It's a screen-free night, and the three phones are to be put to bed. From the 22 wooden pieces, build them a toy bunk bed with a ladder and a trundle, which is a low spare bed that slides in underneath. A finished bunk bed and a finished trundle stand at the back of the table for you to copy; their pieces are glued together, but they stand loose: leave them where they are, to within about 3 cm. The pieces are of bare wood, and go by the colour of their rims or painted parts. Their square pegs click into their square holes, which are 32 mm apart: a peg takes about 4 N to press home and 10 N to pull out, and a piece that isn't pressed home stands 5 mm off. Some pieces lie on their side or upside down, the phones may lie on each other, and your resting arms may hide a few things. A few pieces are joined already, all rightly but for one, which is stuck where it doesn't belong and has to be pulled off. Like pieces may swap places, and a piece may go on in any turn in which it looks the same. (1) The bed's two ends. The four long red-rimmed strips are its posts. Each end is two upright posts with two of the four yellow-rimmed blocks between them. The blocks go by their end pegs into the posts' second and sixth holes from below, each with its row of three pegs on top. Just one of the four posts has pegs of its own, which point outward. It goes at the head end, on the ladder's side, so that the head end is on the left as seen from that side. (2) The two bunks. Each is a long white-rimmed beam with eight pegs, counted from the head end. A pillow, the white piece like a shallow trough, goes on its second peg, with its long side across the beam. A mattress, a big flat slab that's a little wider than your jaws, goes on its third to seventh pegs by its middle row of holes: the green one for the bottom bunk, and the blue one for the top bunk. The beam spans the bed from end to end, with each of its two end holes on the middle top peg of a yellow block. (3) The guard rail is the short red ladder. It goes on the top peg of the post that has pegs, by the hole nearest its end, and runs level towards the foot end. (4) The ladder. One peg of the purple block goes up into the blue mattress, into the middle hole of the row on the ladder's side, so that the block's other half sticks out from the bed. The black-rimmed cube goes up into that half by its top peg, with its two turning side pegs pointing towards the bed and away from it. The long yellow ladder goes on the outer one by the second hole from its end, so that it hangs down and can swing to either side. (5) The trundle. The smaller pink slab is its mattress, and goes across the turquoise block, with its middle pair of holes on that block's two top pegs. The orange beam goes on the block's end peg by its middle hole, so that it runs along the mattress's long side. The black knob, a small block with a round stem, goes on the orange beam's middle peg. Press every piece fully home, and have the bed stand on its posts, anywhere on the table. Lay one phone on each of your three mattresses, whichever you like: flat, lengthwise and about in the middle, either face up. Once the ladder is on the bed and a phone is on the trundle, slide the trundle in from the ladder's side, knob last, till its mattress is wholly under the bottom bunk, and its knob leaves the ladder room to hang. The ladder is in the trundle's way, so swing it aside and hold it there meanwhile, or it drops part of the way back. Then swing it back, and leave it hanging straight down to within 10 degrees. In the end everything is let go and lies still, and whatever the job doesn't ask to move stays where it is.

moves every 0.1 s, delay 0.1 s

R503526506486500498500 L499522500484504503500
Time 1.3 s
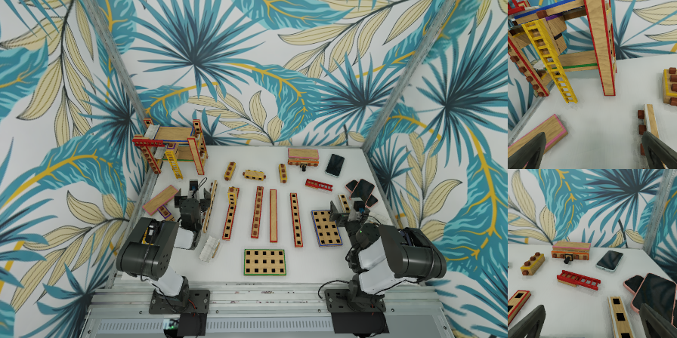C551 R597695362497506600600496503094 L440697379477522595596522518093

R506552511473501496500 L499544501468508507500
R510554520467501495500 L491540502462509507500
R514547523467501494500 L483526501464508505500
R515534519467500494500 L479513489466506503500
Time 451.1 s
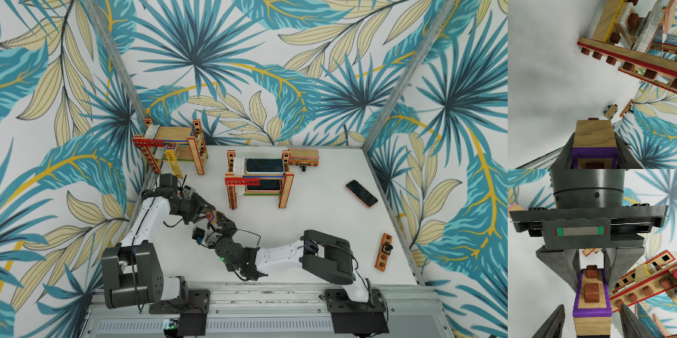C551 R468688343455514588559430541054 L465691349568570522558430542031

R495503504501499497500
R496503502501499497500
R497503500501498497500
R498503500501498497500
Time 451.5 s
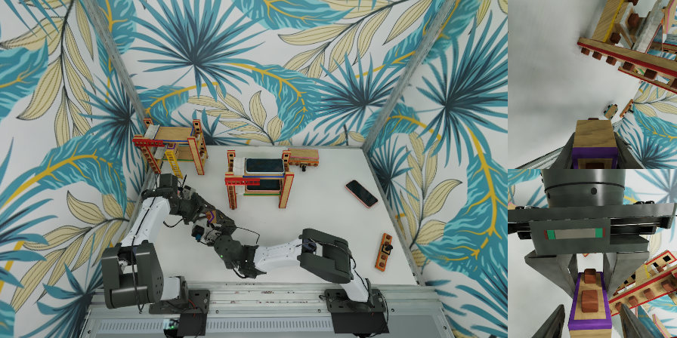C551 R467688344456514589559430541054 L465691349568570522558430542031

R498503499501498497500
R498503499501498497500
R498503499501499498460
R499502500500499498460
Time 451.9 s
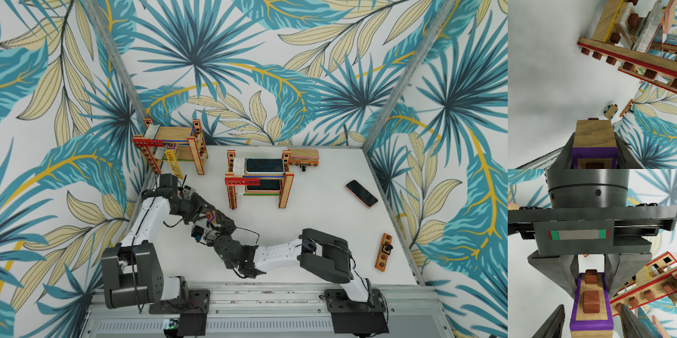C551 R467689344455515588557429541036 L465691349568570522558430541031

R499501500500500499464
R499501500500500499470
R500501500500500499470
R499501500500500499470
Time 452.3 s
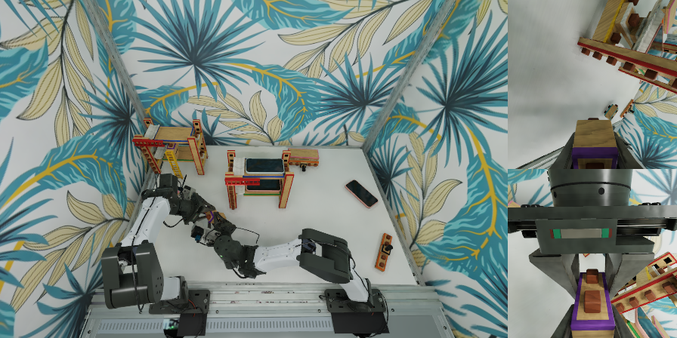C551 R467689344455515588557429541031 L465691349567570523559430541031

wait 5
L500499500500500500523
L500499500500500500523
L500499500500500500521
R501497500
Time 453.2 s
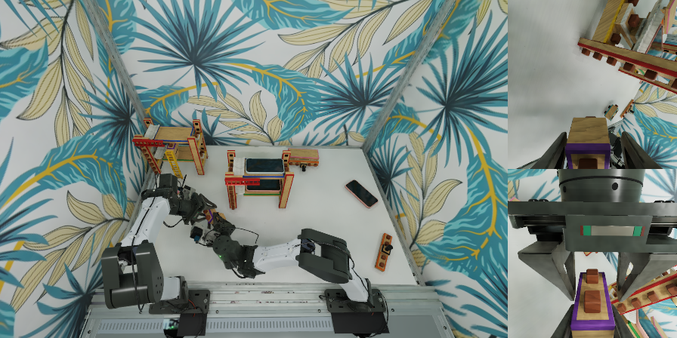C551 R466691344455517588554426541031 L465691349567570523559430541053

R501492500500500504490
R501492500500500504490
R501492500500500504490
R501492500500500504490
R501493500500500504490
R502493500500500503490
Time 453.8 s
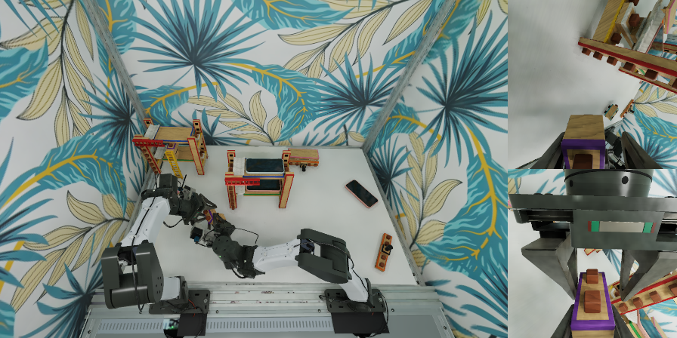C551 R466691344455516588554427541031 L465691348567570522559430542053

R502494500
R502496500
R502496500
R502496500
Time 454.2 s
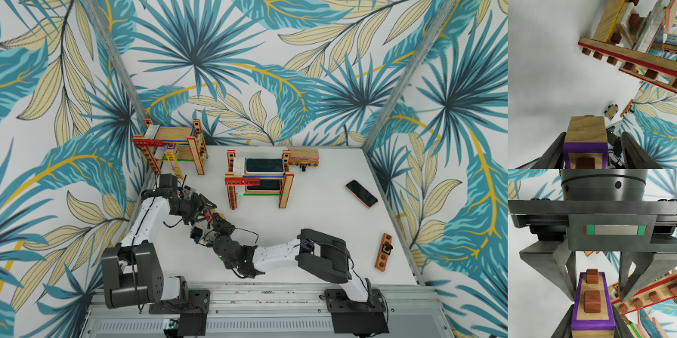C551 R466690344455516588555428541031 L465691348567570522559431542053

R502496500
R501497500
hold
hold
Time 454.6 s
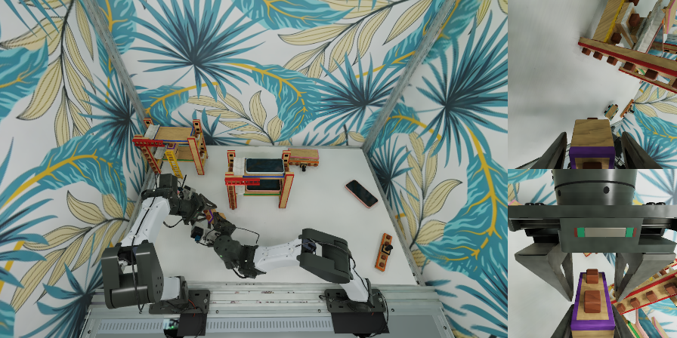C551 R466689344455515588556428541031 L465691348567570522559431542053

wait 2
R519498505498508514490 L492493492499501500500
R537495509496516528490 L485487484497503500500
R556493515495522535490 L480482484496502500500
R564488520495524538490 L480480486496501500500
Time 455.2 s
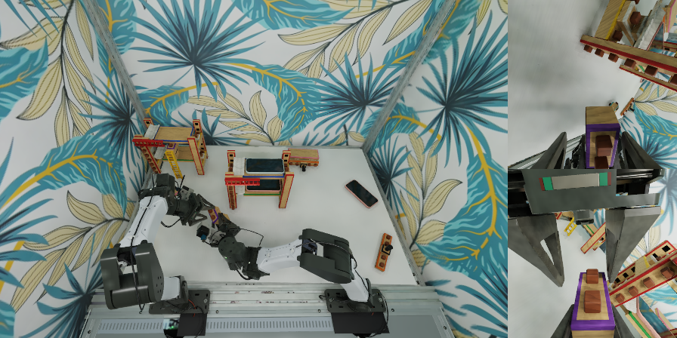C551 R475691345461512591569439538031 L461688347567571521559431542053

R566482522496524540490 L485480489494500501500
R566479522498524541490 L489480492492499502500
R561483518499521537490 L492474502491497505500
R559489514499519533490 L493470510490495509500
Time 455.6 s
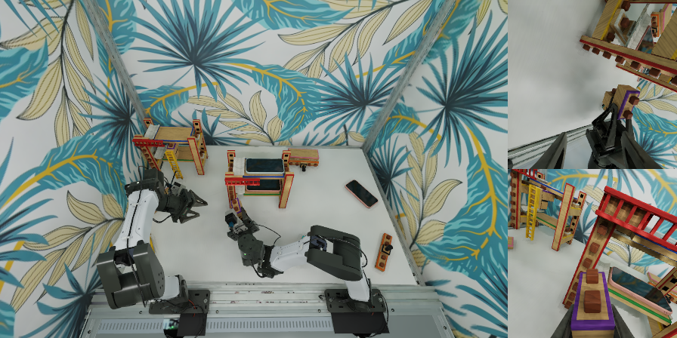C551 R495687351480504598593469520031 L457679347566572521559433545053

R549494514500515526490 L502461519491495512500
R541495514500513521490 L512455523492495514500
R529497515500509515490 L524451525496495514500
R522498514500506511490 L528450526499494514500
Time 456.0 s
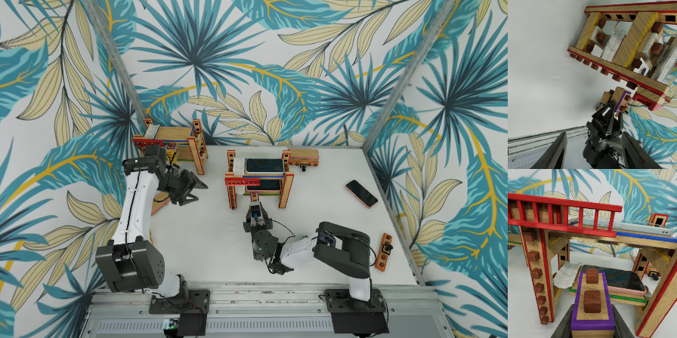C551 R509685356494501600599491506031 L462661357558579523566439544053

R513500514500504507490 L533460526500493512500
R508502515500502504490 L536471528500493510500
R502503519 L538489533499493509500
R498502522499498499490 L540501538499493508500
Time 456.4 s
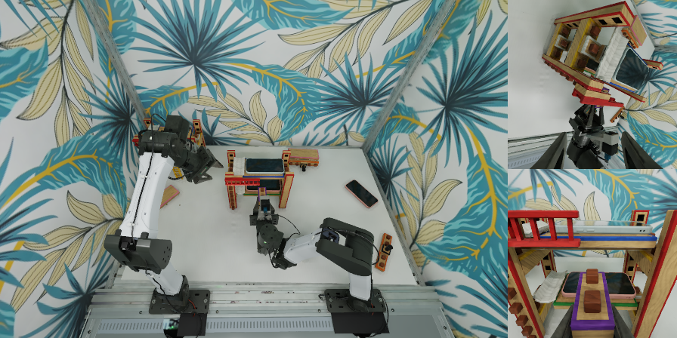C551 R514684361499500600600499501031 L477645365552581527571441540053

R497499528499499499490 L542515537498494507484
R498497532500501499490 L544523534499496506484
R496499523 L538523529500497505476
R493505512499499497490 L531519527503497504485
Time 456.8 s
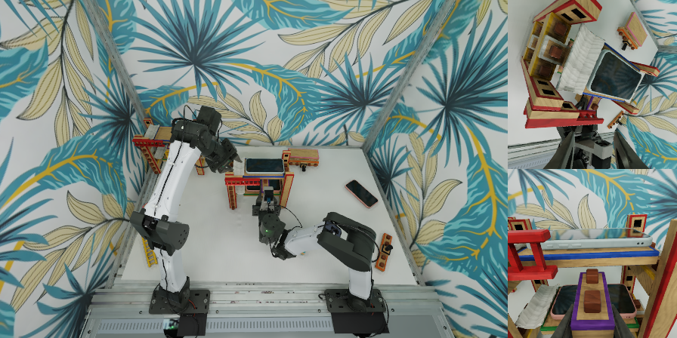C551 R517681370502499600600502498031 L493650373549584523574446541031

R491509505498498497490 L523515527505496502478
R490509503498498497490 L519513527507496501486
R490509503498498497490 L514522519504497502484
R490509502498498496490 L510535510499498504491
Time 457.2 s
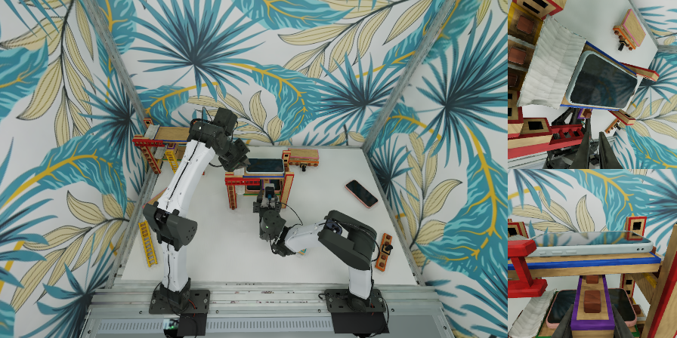C551 R517680371502499600600502498031 L501654377549583526573445540001

R492509502499499497490 L505531506498498505500
R495509502499499497490 L501513507501498503500
R499508501499500497490 L500500509505498501500
R500503500 L499499509504498501500
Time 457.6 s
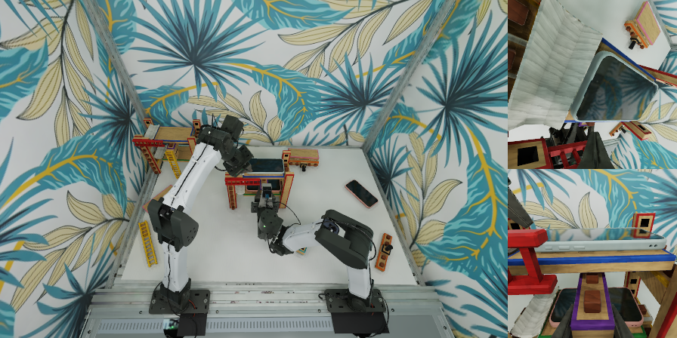C551 R515683372501500600600500499031 L502661376547586521575449542000

L499500508504498502500
L498500506503498502500
L498500506503498502500
L499501504
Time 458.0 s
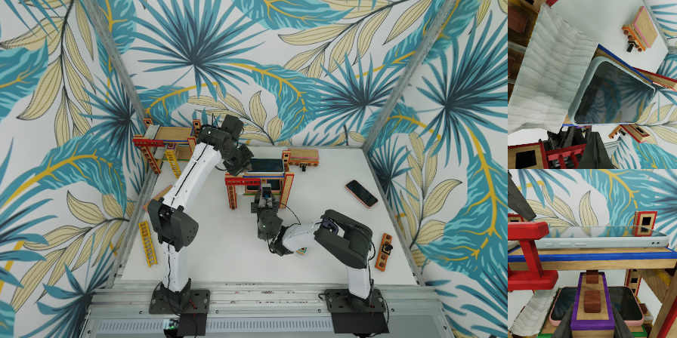C551 R515683372501500600600500499031 L502661378546586524575449542000

hold
hold
hold
hold
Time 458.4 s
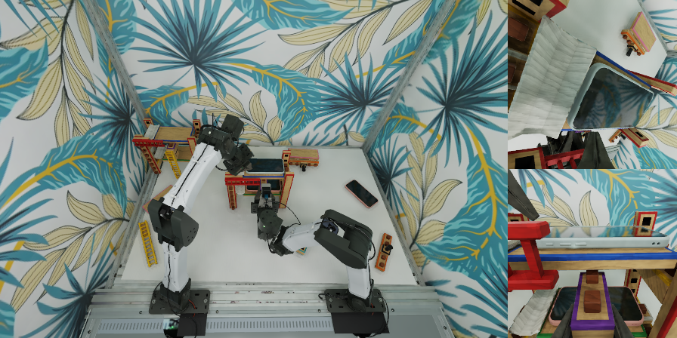C551 R515683372501500600600499499031 L502662379545586525575449542000

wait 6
R499498502 L503501502501500499500
R498495504501500502490 L506503505502500498500
R498495504 L507506504501500499500
R498496503 L506506503
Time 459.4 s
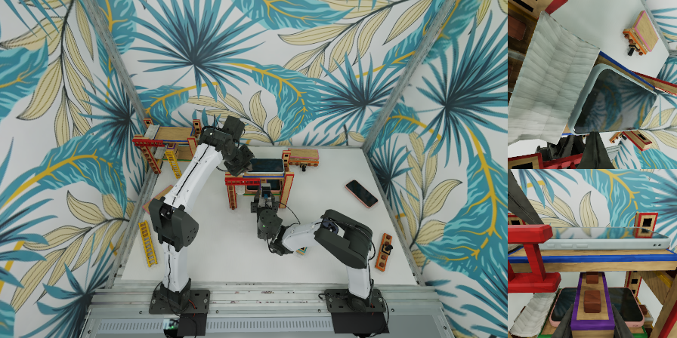C551 R514682372501500600600500499031 L503664379545586525575449542000

R499499501 L504502502
L501504501500500500500
L499503501499500501500
L498506500
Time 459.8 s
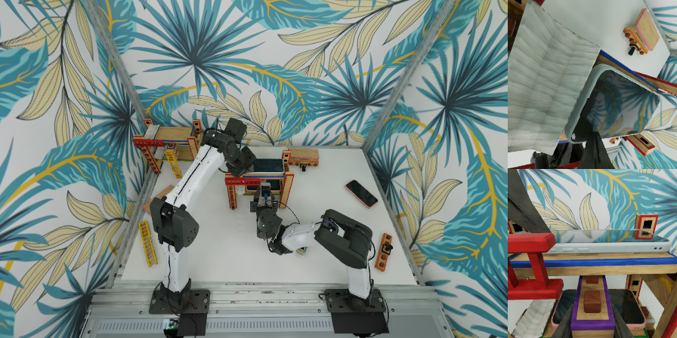C551 R514681372501499600600500499031 L504665379545586524575449542000

L497509499497499502500
L496511498496499503500
L496511498496499503500
L496511498496499503500
L496511498496499503500
L496511498496499503500
L496511498496499503500
L496511498496499503500
L496511498496499503500
L497510498496500503500
L497510499497500503500
L497509499497500502500
L497509499497499502500
L497509499497499502500
L497509499497499502500
L497509499497500502500
L498509499497500502500
L498508499497500502500
L499508498497500502500
L498508498497500502500
L498508498498500502500
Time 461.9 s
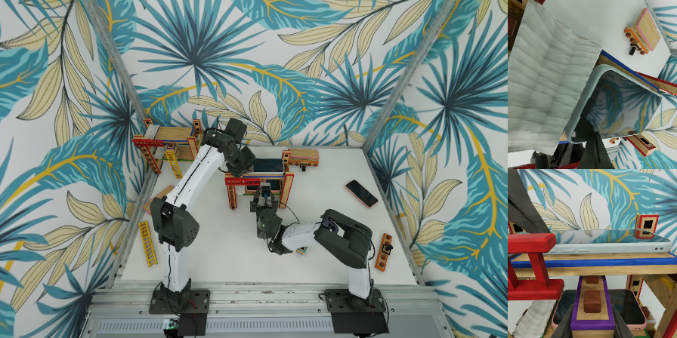C551 R514681372501499600600501499031 L504665379545586524575449543000

L498508499498500502500
L498508499498500502500
R500500501 L498508499498500502500
R501499502 L498508499498500502500
R501499502 L498508499498500502500
L498508499498500502500
L498508499498500502500
L498508499498500502500
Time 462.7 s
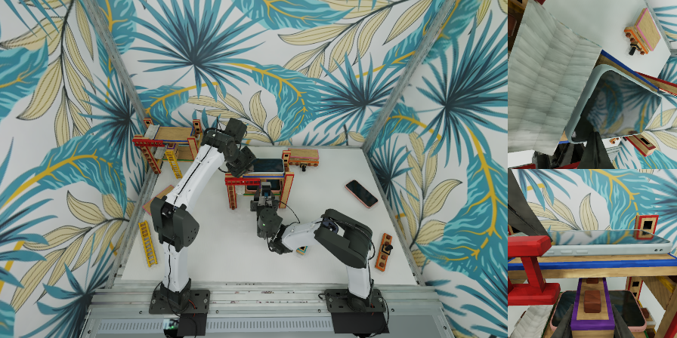C551 R515682373501499600600500499031 L504665379545586524575449543000

L498508499498500502500
L498508499498500502500
L498508499498500502500
L498508499498500502500
L498508499498500502500
L498508499498500502500
L498508499498500502500
L498508499498499502500
L498508499498500502500
R500497500 L497508499498499502500
R500495500501500501490 L498508499498500502500
R500493500 L498508499498500502500
R500491500501500502490 L498508499498500502500
R500491500 L498508499498500502500
R500492500 L498508499498500502500
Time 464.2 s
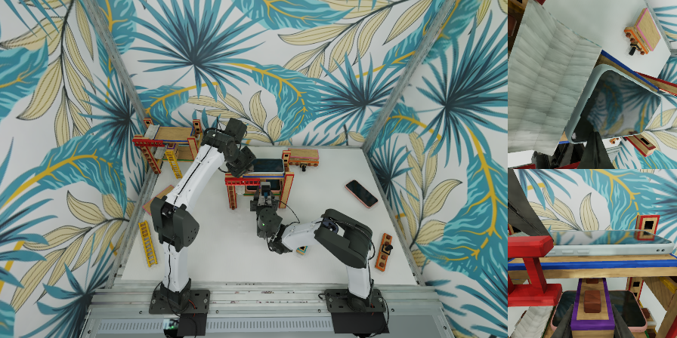C551 R514681373501500600600500499031 L504665379545586524575449543000

R501492500 L498508499498499502500
R501492500 L498508499498499502500
R501492499 L498508499498500502500
R501492499 L498508499498500502500
R501492499 L498508499498500502500
R501492500 L498508499498499502500
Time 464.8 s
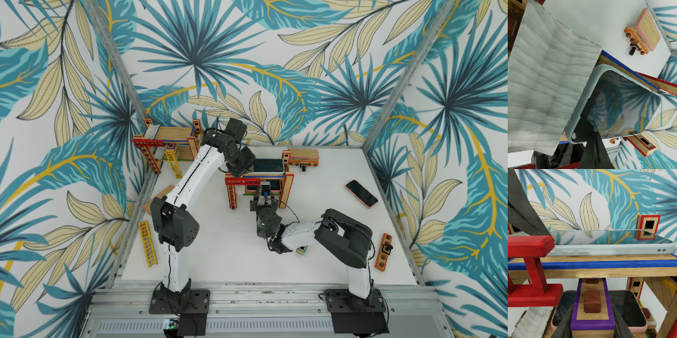C551 R514681373501500600600500499031 L504665379545586524575449543000

R501492500 L498508499498499502500
R501492500502500503490 L497508499498500502500
R501492499502500503490 L497508499498500502500
R501493500502500503490 L498508499498500502500
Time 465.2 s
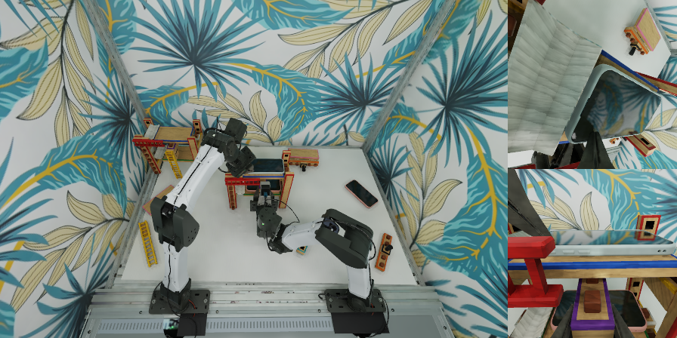C551 R514681373501500600600500499031 L504665379545586524575449543000

R501493500502500503490 L498508498498500502500
R501493500502500503490 L498508499498500502500
R501493499502500503490 L498508499498499502500
R501493499502500503490 L498508499498500502500
R501494500502500502490 L498508499498500502500
R501494500 L498508499498500502500
R501494500502500502490 L498508499498499502500
R501494500502500503490 L498508499498499502500
R501494500 L497508499498500502500
R500503500 L497508499498500502500
R500504500 L498508499498500502500
